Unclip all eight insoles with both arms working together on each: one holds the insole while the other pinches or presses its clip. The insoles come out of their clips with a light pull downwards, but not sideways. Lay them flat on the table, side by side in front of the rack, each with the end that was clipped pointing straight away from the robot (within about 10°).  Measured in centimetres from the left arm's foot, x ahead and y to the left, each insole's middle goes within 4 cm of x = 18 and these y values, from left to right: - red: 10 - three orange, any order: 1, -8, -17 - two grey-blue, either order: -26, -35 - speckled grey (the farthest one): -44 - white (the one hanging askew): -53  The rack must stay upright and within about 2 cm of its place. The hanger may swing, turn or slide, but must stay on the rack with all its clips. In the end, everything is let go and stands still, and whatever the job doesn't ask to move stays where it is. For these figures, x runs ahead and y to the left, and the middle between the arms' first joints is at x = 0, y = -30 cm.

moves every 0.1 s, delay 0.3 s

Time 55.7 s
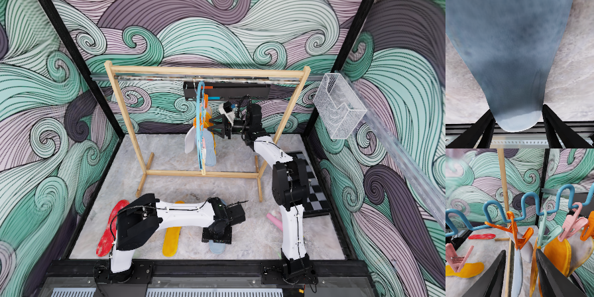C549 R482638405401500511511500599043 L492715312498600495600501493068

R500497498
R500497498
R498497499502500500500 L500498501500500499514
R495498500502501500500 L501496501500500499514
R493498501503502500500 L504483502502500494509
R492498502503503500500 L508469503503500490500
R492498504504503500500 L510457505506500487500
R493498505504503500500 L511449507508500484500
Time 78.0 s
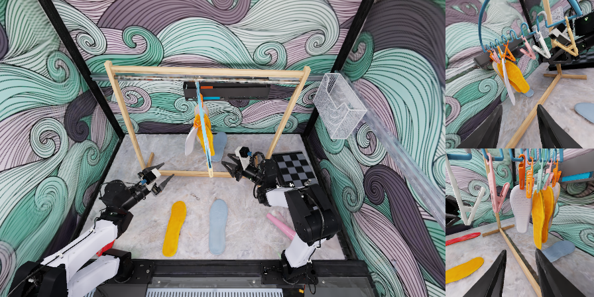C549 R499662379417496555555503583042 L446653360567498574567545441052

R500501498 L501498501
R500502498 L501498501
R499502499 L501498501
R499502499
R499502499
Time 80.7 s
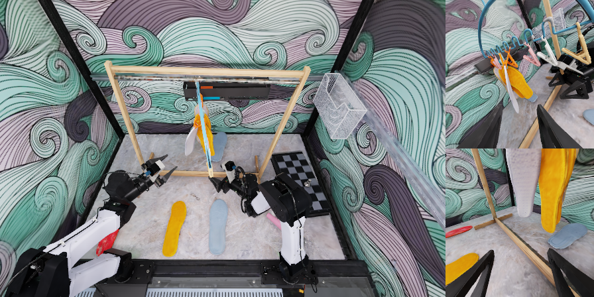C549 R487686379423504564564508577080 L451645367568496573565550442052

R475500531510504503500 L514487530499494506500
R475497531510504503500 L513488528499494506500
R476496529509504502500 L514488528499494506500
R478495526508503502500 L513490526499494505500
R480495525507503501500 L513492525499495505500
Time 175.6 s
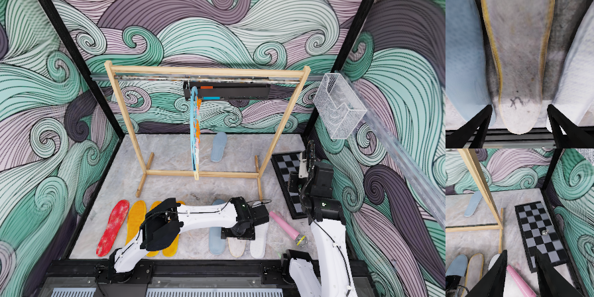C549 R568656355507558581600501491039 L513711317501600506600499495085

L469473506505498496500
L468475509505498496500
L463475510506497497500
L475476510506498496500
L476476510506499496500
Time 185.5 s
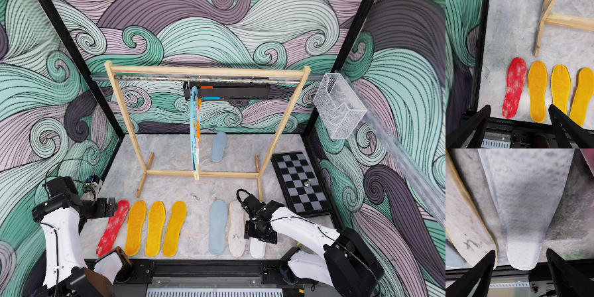C549 R534712313499600501599502484076 L384678331494591540599501513089

R502500499
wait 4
R501504499
R502507499
R502508500
R500509502
R498508504
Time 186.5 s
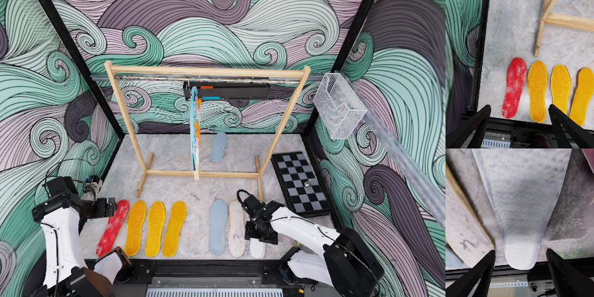C549 R535713311500600499599500484076 L384678331494591540599501513089

R497509504
R497506505
R497503505
R497501505
R497501504
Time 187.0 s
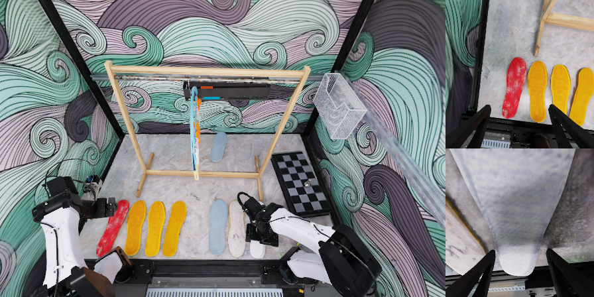C549 R536716311501600498599499484076 L384678331494591540599501513089

R498501503
R498501503
R498501503
R498500503
R498500503
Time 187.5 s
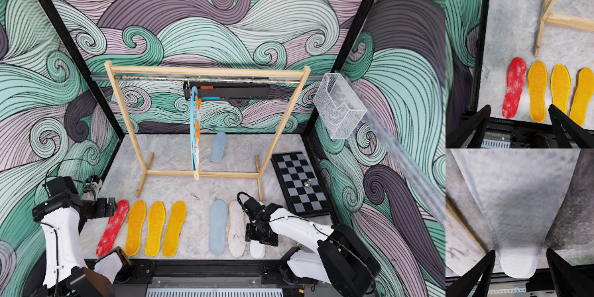C549 R536716311500600499599500484076 L384678331494591540599501513089

R498500503
R498500503
R498500503
R498500502
R499500502
hold
R499500501501500500495
R500500501501500500495
R500500501500500500492
R500500501500500500492
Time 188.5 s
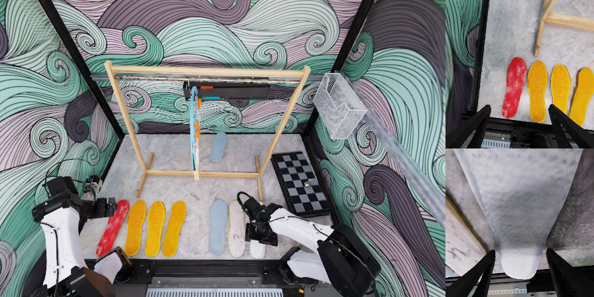C549 R535716312500600500599500484074 L384678331494591540599501513089

R500500501500500500492
R499500500500500500492
R499500501501500500492
R499500501501500500492
R500500501501500500495
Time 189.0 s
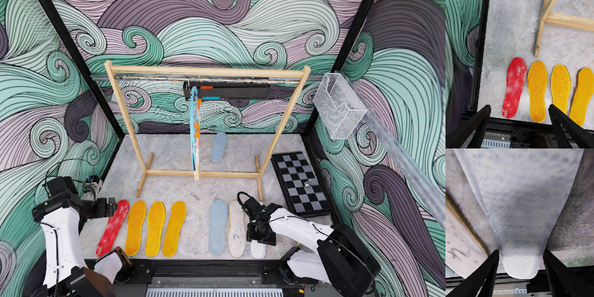C549 R535716312500600500599500484064 L384678331494591540599501513089

R500500500500500500506
hold
hold
hold
hold
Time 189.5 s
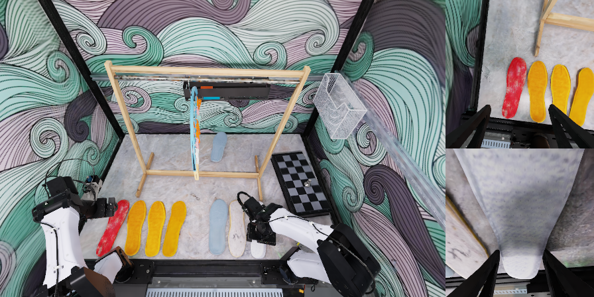C549 R535716312500600500599500484062 L384678331494591540599501513089

R501498500500496500500
R502496501500493500500
R503497501500490500500
R504498501500488500500
R503498500501491500500
R502498500501494500500
R501498499501497500500
R502499499
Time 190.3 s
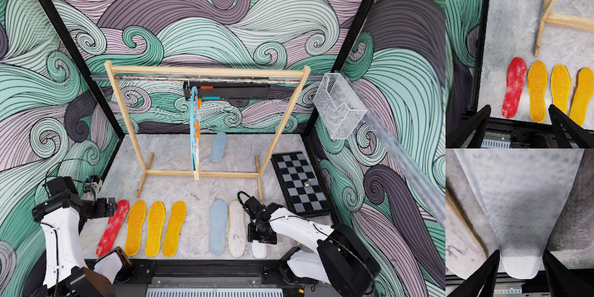C549 R536716312500600499600500493062 L384678331494591540599501513089

R502499499
R502499499
R502499499
R502499499
R502499499
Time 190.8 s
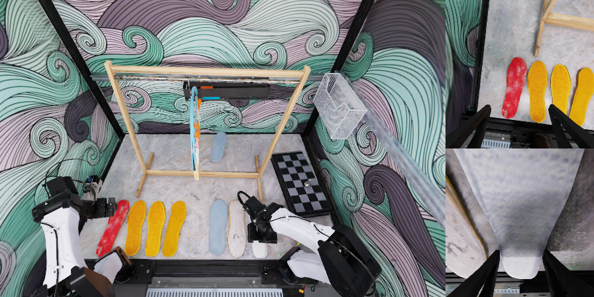C549 R536716312499600500600501496062 L384678331494591540599501513089

R502500499
R502500499
R502500499
hold
R501499500500500500514
R500498500501500500509
R497487505506500504509
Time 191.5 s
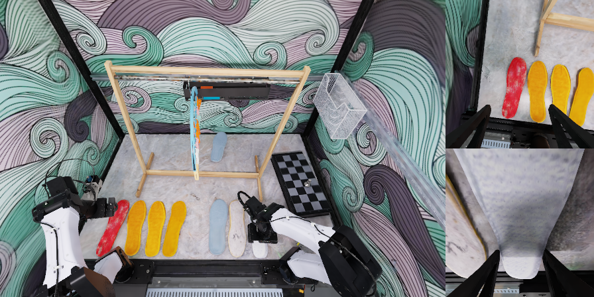C549 R536716312499600500600501497062 L384678331494591540599501513089

R493477510511500508500
R490468515515500511500
R488465517516500511500
R486468527515498507500
R483472536515496504500
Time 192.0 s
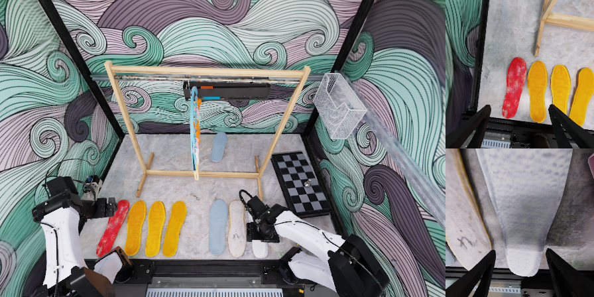C549 R535712314494600508600506497075 L384678331494591540599501513089

R483477538514495502500
R481480543514494500509
R480479547515493500509
R477476553517493500500
R476475556518493500505
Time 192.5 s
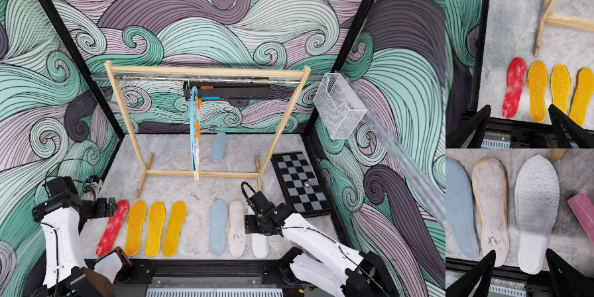C549 R531703322487597522599513503077 L384678331494591540599501513089

R477476557518493500505
R477477556518493500500
R477478557518494500505
R476478557518495500505
R476479557517496500500
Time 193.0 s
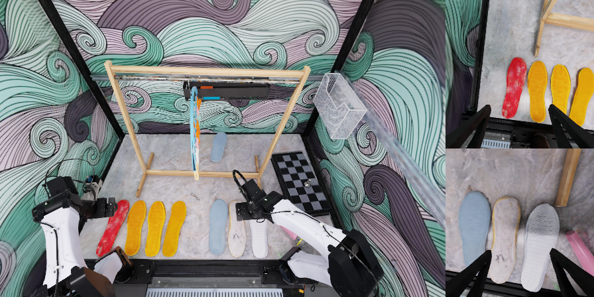C549 R525699337488594533599508513087 L384678331494591540599501513089

R476481558517498501500
R476483558516500502500
R477484557516501502500
R476486558515502503500
R475487558515503503500
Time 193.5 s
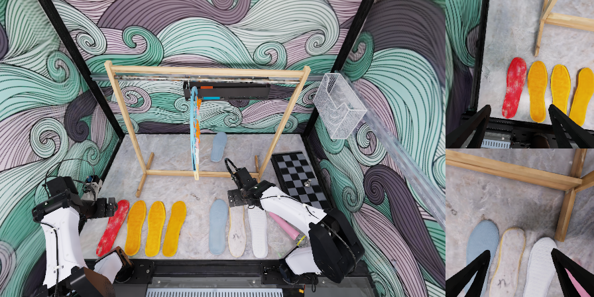C549 R518696353489589545598502520092 L384678331494591540599501513089

R475488559515504503500
R476489558515505503500
R476489558514506504500
R477489557514506504500
R478490557514507504500
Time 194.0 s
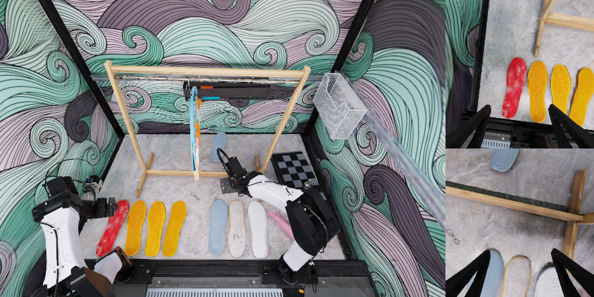C549 R511697370491584554598498518092 L384678331494591540599501513089

R479492557513508504500
R481493553512508504500
R482494554512509505500
R484496553512510505500
R486496549511509505500
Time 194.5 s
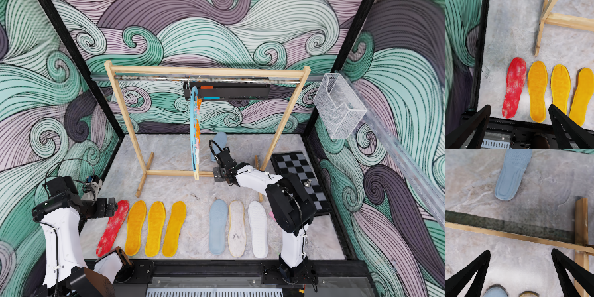C549 R502699389495578562599496513092 L384678331494591540599501513089

R487499549510510505500
R487500550510511505500
R489499544509510504500
R491502542508511504500
R493503539507511503500
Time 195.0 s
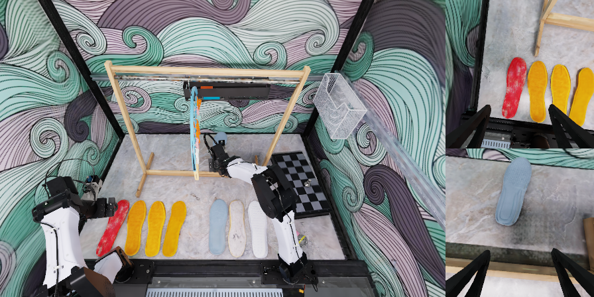C549 R497701403499573568600496506092 L384678331494591540599501513089

R493503539507511504500
R498503527505509503500
R500504522504508502500
R500503521504507502500
R497502523505507503500
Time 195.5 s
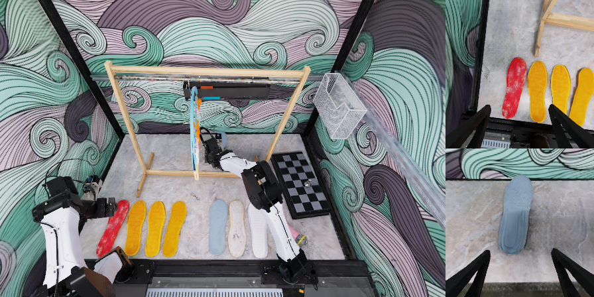C549 R493703417504569572600497497092 L384678331494591540599501513089

R498503520504506503500
R499503517503506502500
R500502517504506502500
R500502517504506503500
R500503516504506503500
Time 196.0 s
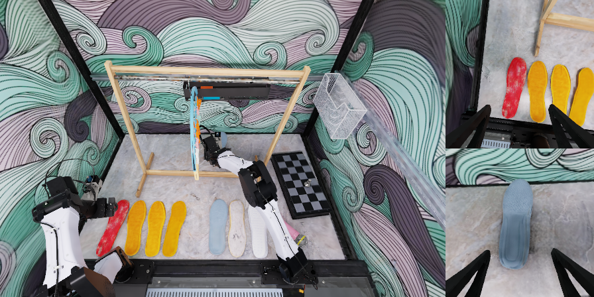C549 R492705423507568573600497493092 L384678331494591540599501513089

R500503515503505502500
R500502512503505502500
R501501509503504502500
R501501508503504502500
R501500508503503503500
